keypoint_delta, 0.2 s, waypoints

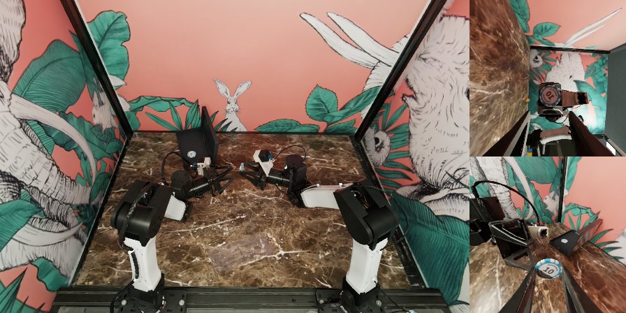R 47 707 522, -93 11 35, 36 1 93, 39. L -7 711 503, 90 -5 43, -8 -100 5, 56. Camera 878, 1 77 64, 100 -2 0

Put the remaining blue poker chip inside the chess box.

R501500500501498504498498495 L500501500499494500500503500
